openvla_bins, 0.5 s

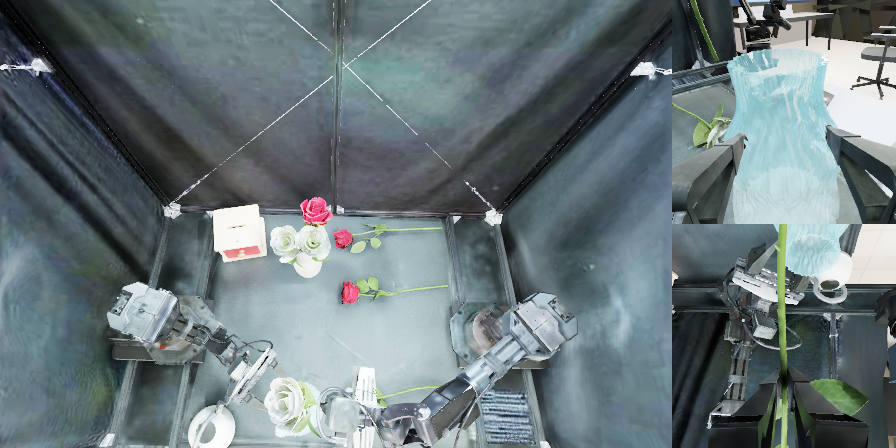R -23 355 691, -78 16 61, -11 92 -38, 2. L -138 447 896, 79 56 -24, -61 71 -35, 61. Camera 1149, 2 -44 -90

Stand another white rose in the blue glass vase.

89 117 87 137 88 134 0 128 128 128 128 128 128 255
